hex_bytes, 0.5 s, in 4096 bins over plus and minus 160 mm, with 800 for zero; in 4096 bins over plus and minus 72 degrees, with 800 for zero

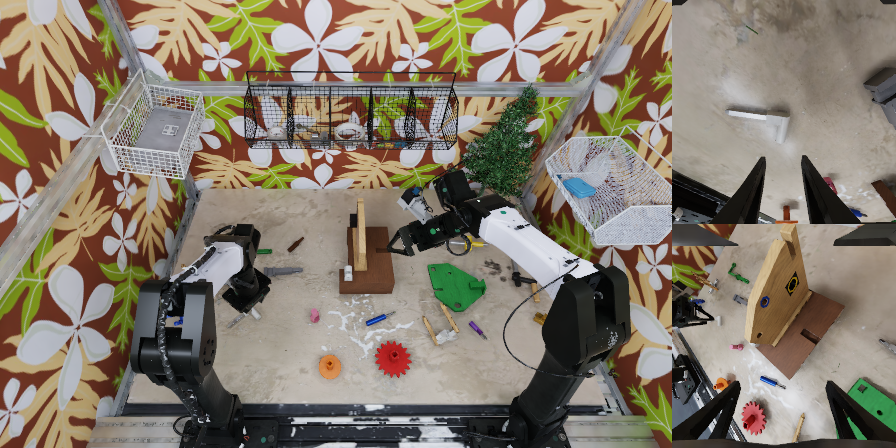R 168 687 516, -57 78 25, 74 36 57, 91. L -208 814 413, 0 100 1, 62 0 78, 33. Camera 874, 0 77 64, 100 0 0

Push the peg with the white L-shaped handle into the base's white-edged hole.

8008008008008008000007E47E59AD7F87FC87FA0F
